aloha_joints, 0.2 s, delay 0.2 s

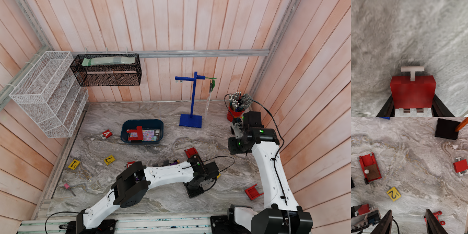R joints -7 70 69 -67 -4 -10, 267 -325 209, 38 3 -93, 7 -100 0, 44. L joints -71 138 113 -65 0 -1, 150 -135 13, 0 0 -100, -94 -34 0, 46. Camera -114 -51 893, 64 -2 -77, -3 -100 0
[-1.246, 2.412, 1.977, -1.134, -0.002, -0.022, 0.50, -0.124, 1.222, 1.206, -1.168, -0.075, -0.178, 0.49]

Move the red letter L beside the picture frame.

[-1.245, 2.386, 2.075, -1.256, -0.002, -0.021, 0.44, -0.124, 1.222, 1.206, -1.168, -0.075, -0.178, 0.49]
